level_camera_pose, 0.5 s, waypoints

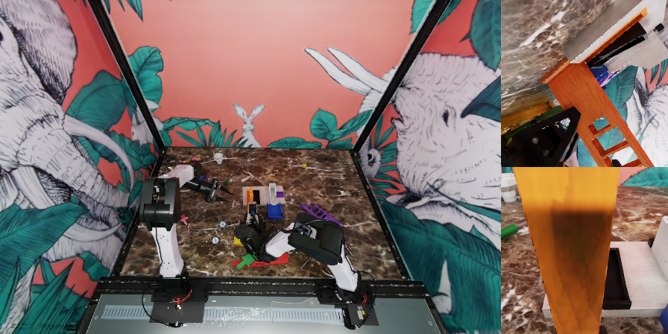R 13 815 431, -3 22 97, 100 -1 3, 14. L -90 773 477, 87 49 -8, 37 -54 76, 29. Camera 874, 1 77 64, 100 -1 0
R503704358497522597600499503014 L478693369587549492537446576029

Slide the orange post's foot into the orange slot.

R502703359497522598600501503000
